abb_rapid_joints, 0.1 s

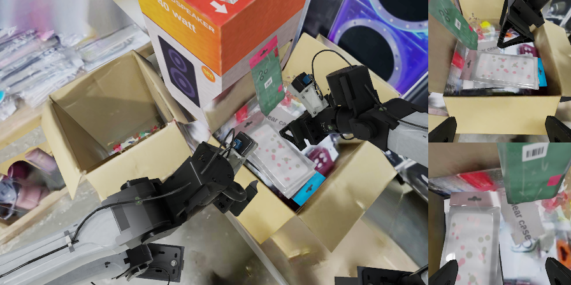R joints 32 100 69 -26 -15 -7, 345 -41 537, 31 51 -81, 72 -68 -15, 91. L joints -56 51 42 -33 -12 -11, 189 96 616, 58 -48 -65, -64 -77 0, 92. Camera -3 101 1200, 39 7 -92, 11 -99 -3
T_ROB_R: MoveAbsJ [32.2,99.7,68.8,-25.8,-15.2,-7.3], vmax, fine, tool0;
T_ROB_R: g_MoveTo 91.5;
T_ROB_L: MoveAbsJ [-55.9,51.1,42.2,-32.9,-12.2,-10.7], vmax, fine, tool0;
T_ROB_L: g_MoveTo 92.2;

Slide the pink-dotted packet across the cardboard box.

T_ROB_R: MoveAbsJ [36.1,100.1,77.2,-41.2,-10.1,-3.4], vmax, fine, tool0;
T_ROB_R: g_MoveTo 92.2;
